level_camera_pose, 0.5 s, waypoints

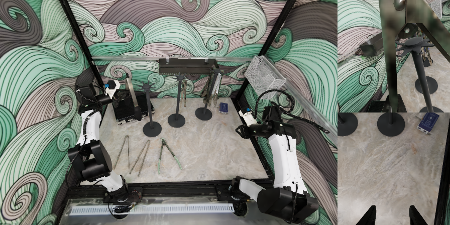R 401 619 414, -15 81 56, 96 -3 29, 43. L -218 487 562, 80 8 59, 54 34 -77, 6. Camera 865, 1 76 65, 100 -1 0
R600655353485581556596497529043 L446622390580508559554534423006

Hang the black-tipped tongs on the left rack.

R600656353483583554596500529045 L451625390582507557551535422000
